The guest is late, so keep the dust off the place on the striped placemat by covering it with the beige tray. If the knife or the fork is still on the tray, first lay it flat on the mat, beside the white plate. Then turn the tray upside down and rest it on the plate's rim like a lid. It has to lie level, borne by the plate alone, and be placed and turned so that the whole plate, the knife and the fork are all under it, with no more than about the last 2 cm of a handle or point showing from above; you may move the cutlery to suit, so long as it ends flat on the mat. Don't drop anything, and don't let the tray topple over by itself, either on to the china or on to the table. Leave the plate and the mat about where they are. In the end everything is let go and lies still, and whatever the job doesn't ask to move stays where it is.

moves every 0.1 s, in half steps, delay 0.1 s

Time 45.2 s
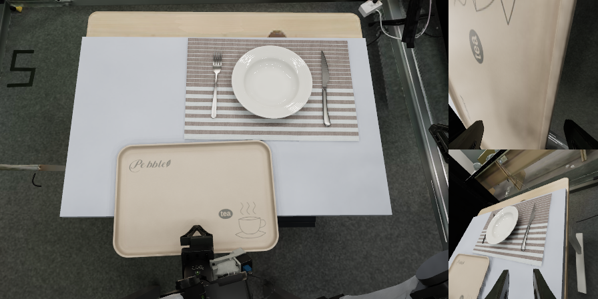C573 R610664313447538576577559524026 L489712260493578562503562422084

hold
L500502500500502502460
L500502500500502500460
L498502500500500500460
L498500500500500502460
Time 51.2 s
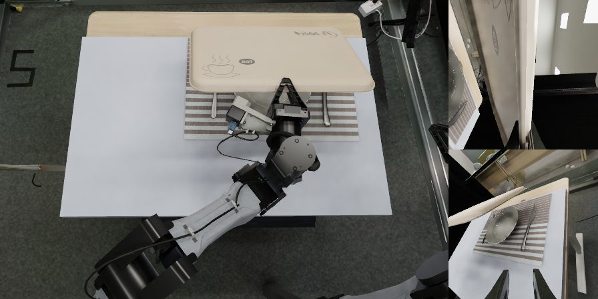C573 R610664313447538576577559524026 L535655336505500600505400500008

L510464499505506492493
L510462499507506491493
L510462499507506491493
L510462499507506491493
L510464499507506491493
L510464499505506492493
L510464499505506492493
L510462499507506491493
L510462499507506491493
L510464499507506491493
L510464499505506492493
L510464499505506492493
L510462499507506491493
L510462499508506493493
L510462499508506493493
L510464499506506494493
L510464499506506494493
L510462499508506493493
L510462499508506493493
L510468497508506493493
L510474497508506493493
L510478495506506494493
L510482495506506496493
L512484495506506494493
L512482495506506494493
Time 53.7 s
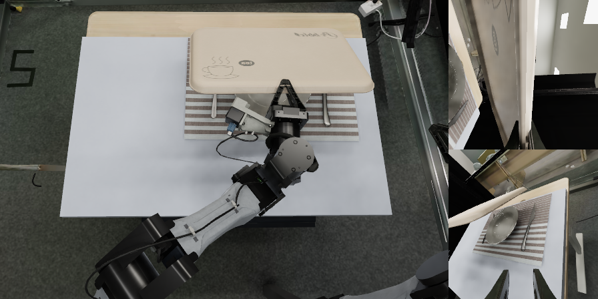C573 R610664313447538576577559524026 L535657336506500600504400500008

L512482495506506494493
L512482493508506493493
L512478493507506491493
L514482495506506494493
L514484495506506494493
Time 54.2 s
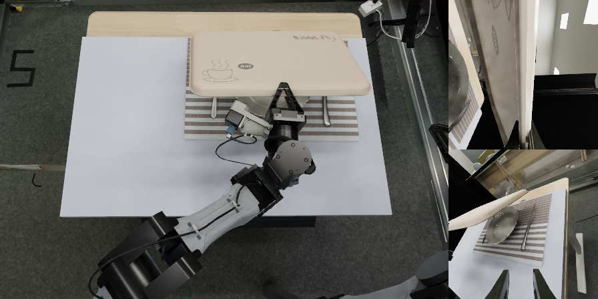C573 R610664313447538576577559524026 L535660336506500600504400499008

L514480495506506494493
L514482495506506494493
L514482495508506493493
L514480495507506491493
L514482495506506494493
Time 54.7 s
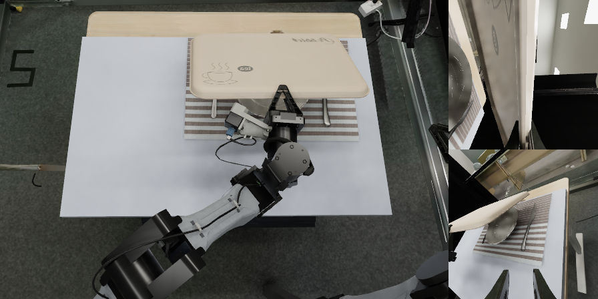C573 R610664313447538576577559524026 L535662336506500600504400499008

L514484495506506494493
L514478495506506494493
L514482495506506494493
L514482495508506493493
L514480495508506493493
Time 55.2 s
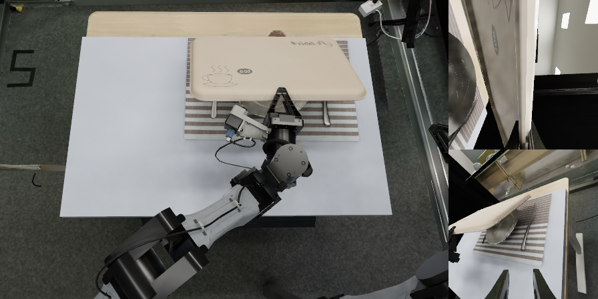C573 R610664313447538576577559524026 L535665335506500600504400500008

L514484495506506494493
L514484495506506494493
L514480495506506494493
L514482495506506494493
L514482495508506493493
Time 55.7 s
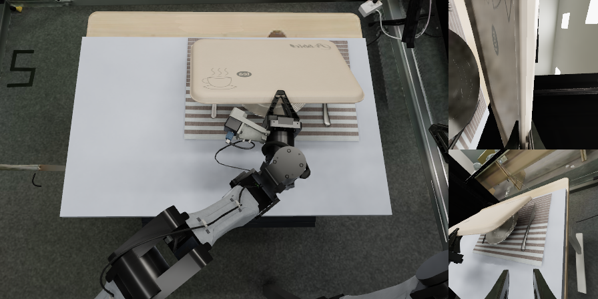C573 R610664313447538576577559524026 L534668335506500600504400500008

L514480497508506493493
L514484497506506494493
L514484497506506494493
L514480497506506494493
L516482497506506494493
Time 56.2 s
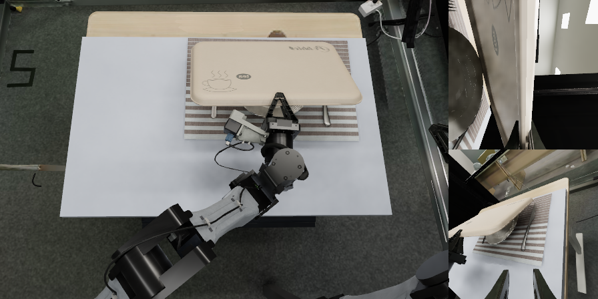C573 R610664313447538576577559524026 L534670335506500600504400500008

L514484497508506493493
L514482497508506493493
L514484495506506494493
L514484495506506494493
L514480497506506494493
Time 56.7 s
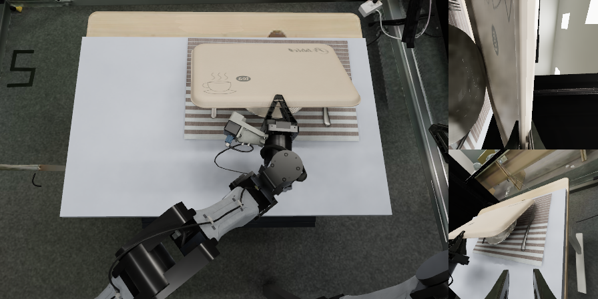C573 R610664313447538576577559524026 L534673335506499600504400499008

L514486497506506496493
L516488497506506494493
L516488497506506496493
L514488497506506496493
L514492497504506496493
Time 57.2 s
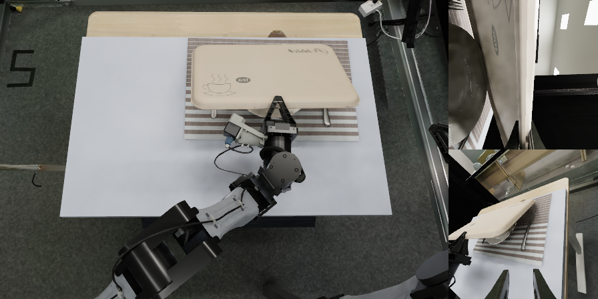C573 R610664313447538576577559524026 L534674335505499600503400499008

L514492495504506496493
L516496495504506498493
L516502497504506498493
L500500500500500500493
L500500500
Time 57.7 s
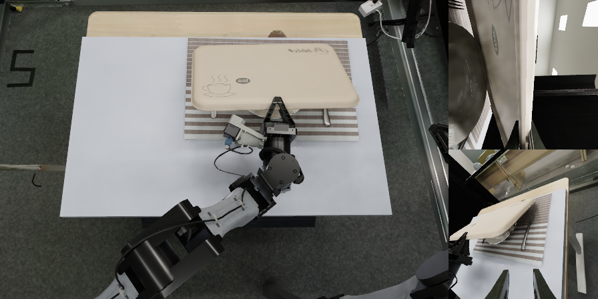C573 R610664313447538576577559524026 L534675335505497600501400497008

hold
hold
L504504496498502500535
L506508494494504500535
L508508493494504498522
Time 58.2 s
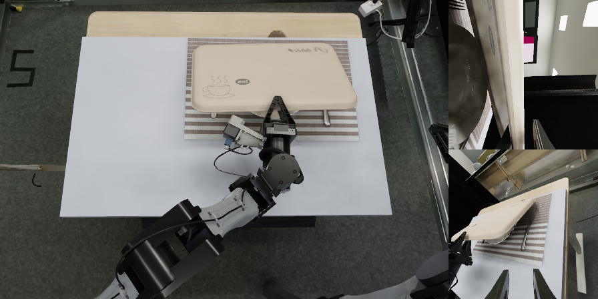C573 R610664313447538576577559524026 L534676335505499600502400498031

L511500491496504496500
L513496489496504494500
L513494489496506494500
L513492487496506494500
L515490487497506492500
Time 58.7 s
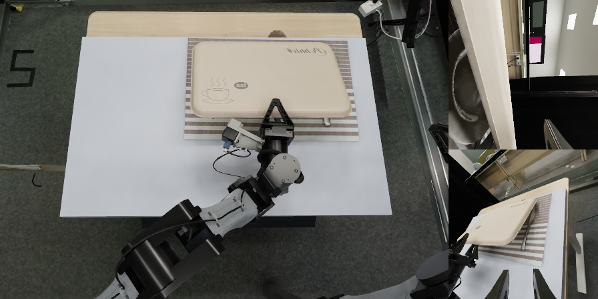C573 R610664313447538576577559524026 L533682335505505600504400504042

L517482487497506492500
L519482485497506492500
L521482482497508492500
L521476482499508492500
L523476482497508492500
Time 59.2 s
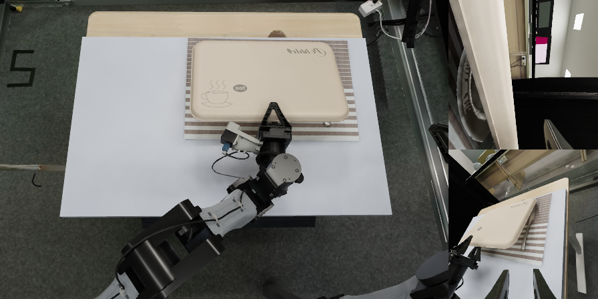C573 R610664313447538576577559524026 L533686334504509599505401509042

L527476480497510492500
L527470482499510490500
L527470482499508490500
L527472482497508490500
L527468484499508490500
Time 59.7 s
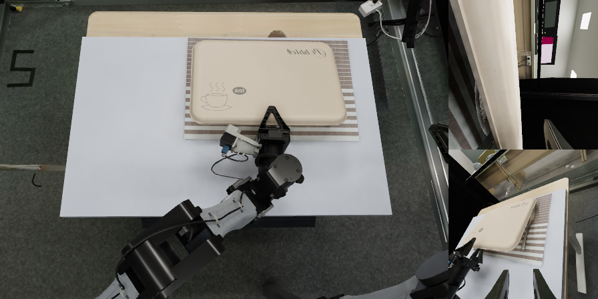C573 R610664313447538576577559524026 L532690333504514599506401514042

L529466486499508488500
L527468488499508488500
L529464488501508488500
L529464490501508488500
L529468490499508490500
